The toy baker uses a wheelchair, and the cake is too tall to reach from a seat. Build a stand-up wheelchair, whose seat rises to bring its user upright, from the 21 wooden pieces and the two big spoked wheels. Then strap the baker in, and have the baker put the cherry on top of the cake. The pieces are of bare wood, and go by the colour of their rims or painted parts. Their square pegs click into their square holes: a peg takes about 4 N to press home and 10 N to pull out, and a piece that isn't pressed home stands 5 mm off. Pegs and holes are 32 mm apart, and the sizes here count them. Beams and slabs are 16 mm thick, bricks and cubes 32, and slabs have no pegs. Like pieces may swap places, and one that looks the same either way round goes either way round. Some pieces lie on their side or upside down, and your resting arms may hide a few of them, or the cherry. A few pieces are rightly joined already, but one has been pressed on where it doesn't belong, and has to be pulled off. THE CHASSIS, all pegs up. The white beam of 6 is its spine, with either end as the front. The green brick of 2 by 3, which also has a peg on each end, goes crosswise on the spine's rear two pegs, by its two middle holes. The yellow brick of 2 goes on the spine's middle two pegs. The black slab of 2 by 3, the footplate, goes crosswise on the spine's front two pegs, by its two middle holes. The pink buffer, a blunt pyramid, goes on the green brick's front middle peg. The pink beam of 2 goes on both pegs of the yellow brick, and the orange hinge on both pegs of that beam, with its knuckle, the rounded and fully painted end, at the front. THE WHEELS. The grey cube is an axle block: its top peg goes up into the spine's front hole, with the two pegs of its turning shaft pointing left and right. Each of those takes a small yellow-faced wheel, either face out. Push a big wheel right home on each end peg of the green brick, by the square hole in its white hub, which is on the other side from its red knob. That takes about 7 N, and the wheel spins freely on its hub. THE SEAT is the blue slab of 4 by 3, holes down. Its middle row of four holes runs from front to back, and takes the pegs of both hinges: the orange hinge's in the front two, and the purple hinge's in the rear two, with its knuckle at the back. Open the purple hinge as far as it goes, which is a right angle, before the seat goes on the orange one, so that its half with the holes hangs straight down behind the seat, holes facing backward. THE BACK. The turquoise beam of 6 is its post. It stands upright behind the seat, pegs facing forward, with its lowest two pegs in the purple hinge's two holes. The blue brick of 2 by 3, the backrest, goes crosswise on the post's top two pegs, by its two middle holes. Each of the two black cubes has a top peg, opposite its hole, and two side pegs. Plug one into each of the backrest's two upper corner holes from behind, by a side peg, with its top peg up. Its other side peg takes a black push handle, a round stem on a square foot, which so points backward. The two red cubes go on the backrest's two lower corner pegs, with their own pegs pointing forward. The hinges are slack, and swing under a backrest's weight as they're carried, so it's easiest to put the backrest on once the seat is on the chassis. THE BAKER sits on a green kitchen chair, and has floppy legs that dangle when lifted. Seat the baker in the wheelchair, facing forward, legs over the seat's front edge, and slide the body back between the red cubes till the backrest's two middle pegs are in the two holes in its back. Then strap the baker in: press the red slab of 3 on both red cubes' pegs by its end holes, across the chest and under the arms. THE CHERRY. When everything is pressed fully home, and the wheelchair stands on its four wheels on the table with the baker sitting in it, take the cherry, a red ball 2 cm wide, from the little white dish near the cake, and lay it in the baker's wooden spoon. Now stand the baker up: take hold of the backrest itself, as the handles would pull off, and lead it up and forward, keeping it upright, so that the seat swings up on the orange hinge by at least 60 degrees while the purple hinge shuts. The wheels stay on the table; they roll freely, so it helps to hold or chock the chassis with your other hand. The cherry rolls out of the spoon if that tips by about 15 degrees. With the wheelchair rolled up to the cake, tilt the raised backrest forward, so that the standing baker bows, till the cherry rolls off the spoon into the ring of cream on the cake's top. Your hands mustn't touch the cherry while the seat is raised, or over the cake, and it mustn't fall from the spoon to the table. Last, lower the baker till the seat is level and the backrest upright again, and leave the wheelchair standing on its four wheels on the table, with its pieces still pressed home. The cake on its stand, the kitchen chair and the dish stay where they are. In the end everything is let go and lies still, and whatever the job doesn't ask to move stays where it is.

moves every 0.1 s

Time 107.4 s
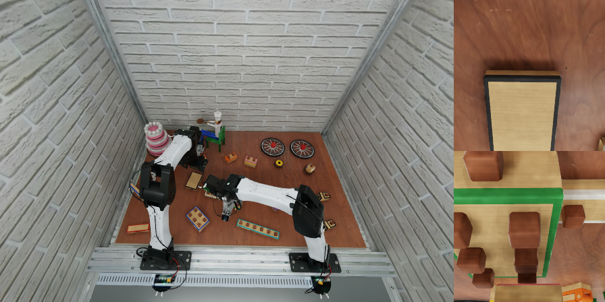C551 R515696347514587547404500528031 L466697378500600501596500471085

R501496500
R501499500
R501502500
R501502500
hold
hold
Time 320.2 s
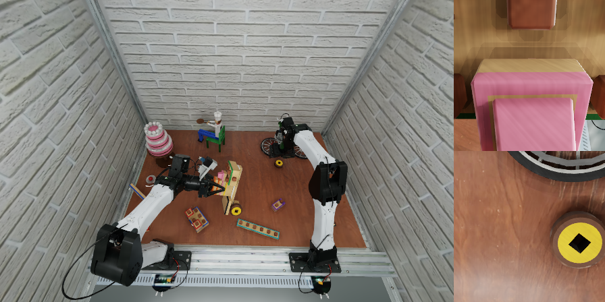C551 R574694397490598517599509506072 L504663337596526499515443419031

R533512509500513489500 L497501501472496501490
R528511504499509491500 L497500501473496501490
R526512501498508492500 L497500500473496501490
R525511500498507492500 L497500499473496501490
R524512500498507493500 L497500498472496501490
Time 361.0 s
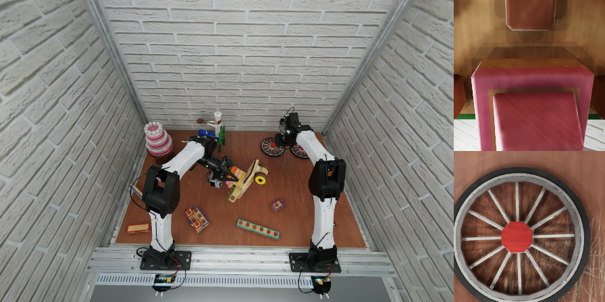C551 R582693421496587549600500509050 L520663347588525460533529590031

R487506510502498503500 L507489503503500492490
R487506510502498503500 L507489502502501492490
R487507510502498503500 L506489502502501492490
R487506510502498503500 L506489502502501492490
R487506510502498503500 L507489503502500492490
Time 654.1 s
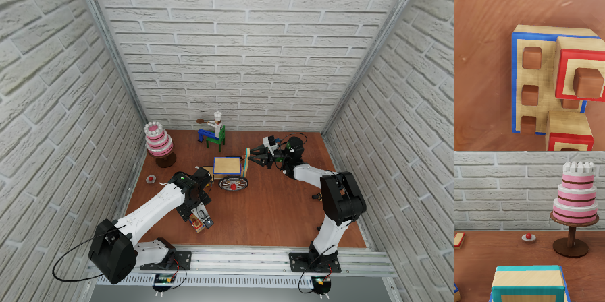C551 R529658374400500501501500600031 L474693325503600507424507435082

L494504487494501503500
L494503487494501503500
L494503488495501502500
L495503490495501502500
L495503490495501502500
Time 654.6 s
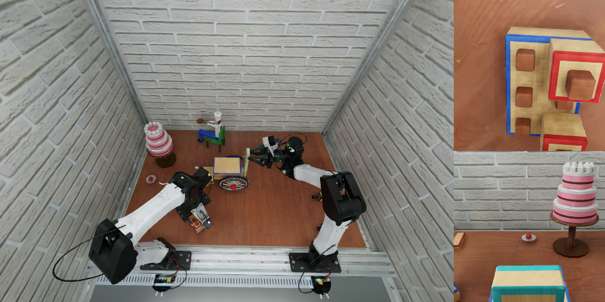C551 R529658374400500501501500600031 L474693324502600506424505435082

L496503490495501502500
L496503490496501502500
L496503491496501501500
L495503491496501501500
L495503491496500501500
L496503491496501502500
L496503491496501502500
L496503491496501502500
L495503491496501502500
L495503491496501502500
L496503492496500501500
L496503493497501501500
L497517491496503501500
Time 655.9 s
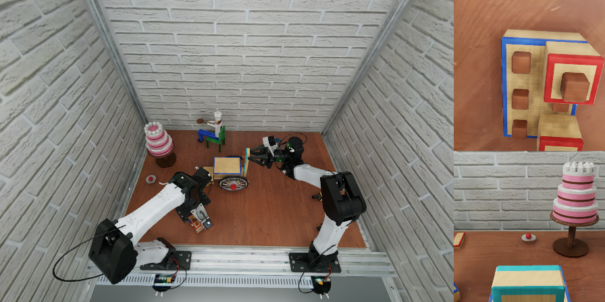C551 R529658374400500501501500600031 L474694323502600505424504435082

L497530490495504502500
L497537490495505502500
L500530494497505500500
L502524499500504499500
L503520500501502498500
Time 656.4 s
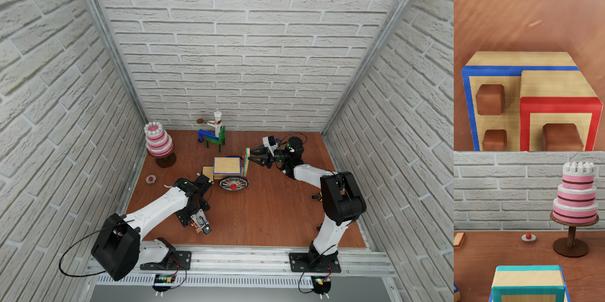C551 R529658374400500501501500600031 L472704320499600500422500438082

L502520500
L501515499
L501513499
L501512498
L499514496
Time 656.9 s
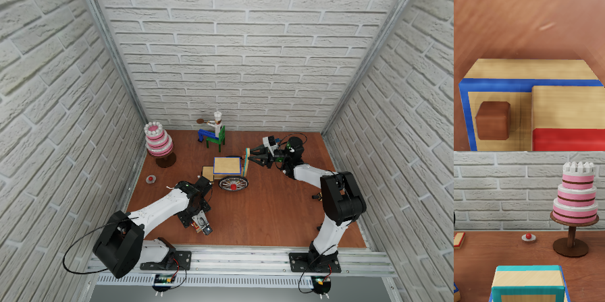C551 R529658374400500501501500600031 L473708321500600502422502438082

L499514496
L499513496
L499513496
L499510496
L499508495
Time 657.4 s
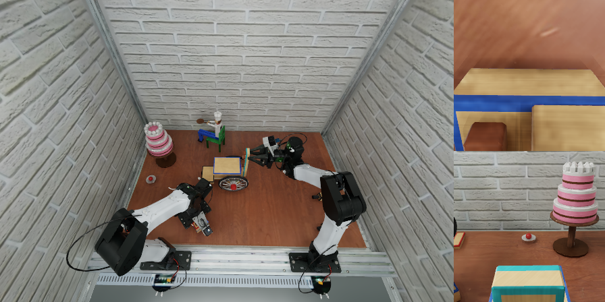C551 R529658374400500501501500600031 L473712321501600502422502438082

L499506496
L498505495
L498505494497501501500
L498505494497501501500
L498505494497501501500
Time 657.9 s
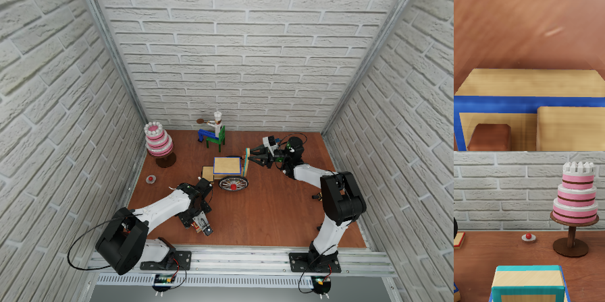C551 R529658374400500501501500600031 L473712322501600502422502438082

L498504494
L498504494
L498504494
L498504494
L498504494
L498504494
L498504495
L498503496
L499501498
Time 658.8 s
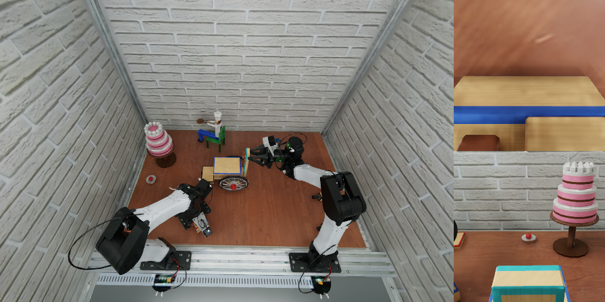C551 R529658374400500501501500600031 L473713321500600500421500438082

hold
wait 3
L499501499500501500460
L499501499500501500460
L499500499500500500460
L499500499500500500460
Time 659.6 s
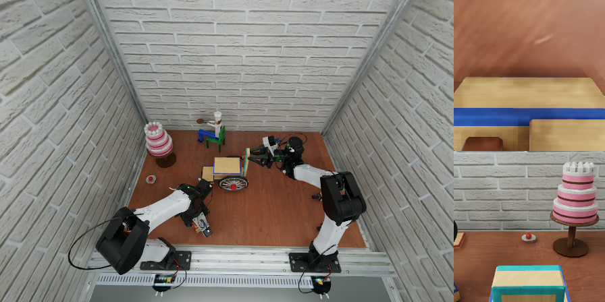C551 R529658374400500501501500600031 L473713321501600500421501439063

L499500499500500500460
hold
L500487499
L500474499
L511461506501500493490
L524452516504501486490
L534454522506502480490
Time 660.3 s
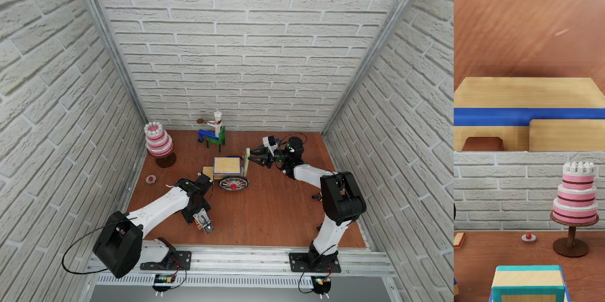C551 R529658374400500501501500600031 L477704323508600502421507440063

L538459522506503477490
L539461523506504475490
L541457527508505472490
L543451531511506471490
L544448532513506470490
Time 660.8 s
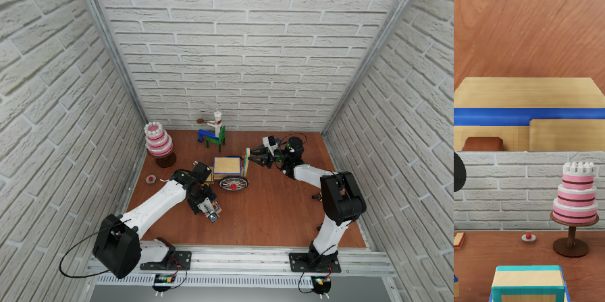C551 R529658374400500501501500600031 L489692330534594505423531444063

L543445531514507470490
L541443531514507470490
L536444532514507469490
L534445533514506468490
L529447533514506468490
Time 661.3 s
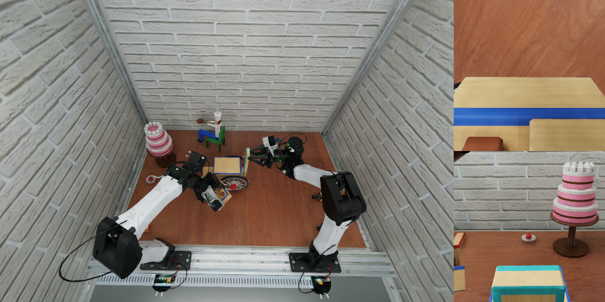C551 R529658374400500501501500600031 L500678339562577512435559452063

L528445532515507468490
L526444535516508468490
L525442538518508468490
L523446544519509469490
L522449547520510469490
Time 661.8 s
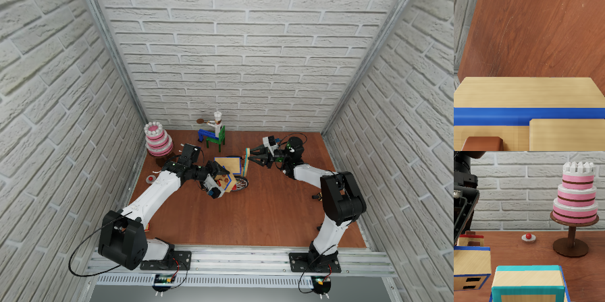C551 R529658374400500501501500600031 L506668351584553515455581462063

L518456537517508476490
L513457535519509476490
L510455535520510475490
L507456538521511474490
L506459537521511475490
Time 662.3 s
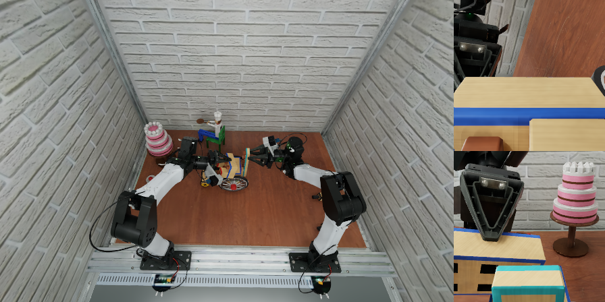C551 R529658374400500501501500600031 L509664365595529513475593475063

L505460524519510481490
L504461517519510483490
L502462514518510484490
L500468514517510485490
L499475513516509487490
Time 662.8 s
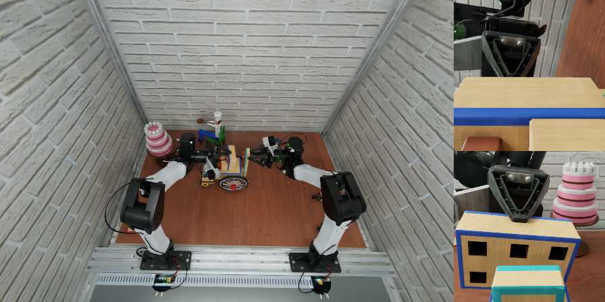C551 R529658374400500501501500600031 L510660371599510506491599487063

L501478508515508490490
L504480505514507492490
L506482503512505494490
L508484502510504495490
L508486503508502497490
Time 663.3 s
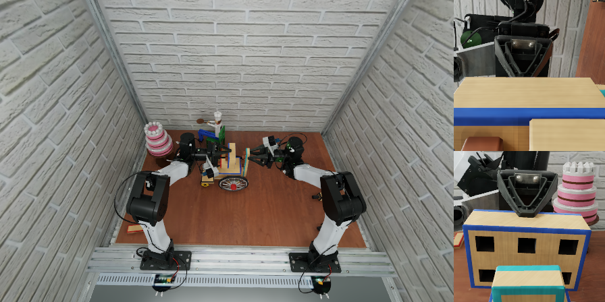C551 R529658374400500501501500600031 L511659373600503500497600495063

L509487502507501497490
L511488502506501498490
L512488503506501498490
L511489504506500498490
L508488505506499498490
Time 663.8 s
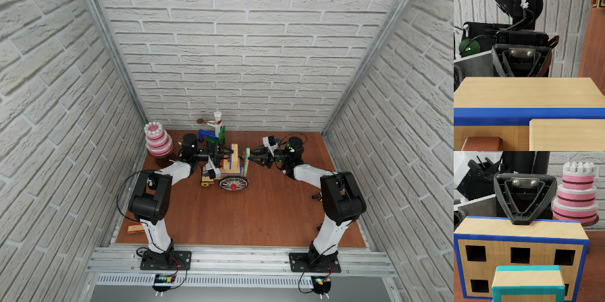C551 R529658374400500501501500600031 L514660372600502497498600496063

L506486506506498498490
L504485507506498498490
L504486507506498498490
L504486507506498498490
L504486507506498498490
L504486507505498498490
L504486507505498498490
L503488506505498498490
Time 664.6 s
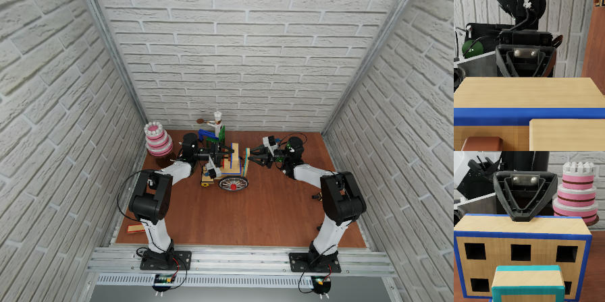C551 R529658374400500501501500600031 L514658372600502497498600498063

L503490505504498499490
L503491505504498499490
L503491505503498499490
L503491505503498499490
L503491505503498499490
L503491505503498499490
L503491504503499499490
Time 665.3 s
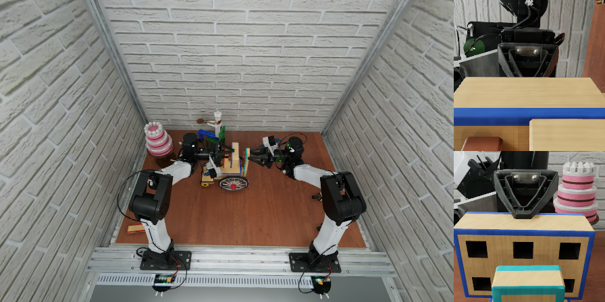C551 R529658374400500501501500600031 L514658373600501498499600499063

L502492504503499499490
L501495503
L501497502
L500498502
L500498502
L500498502
L500498502
L500498502
L500498501
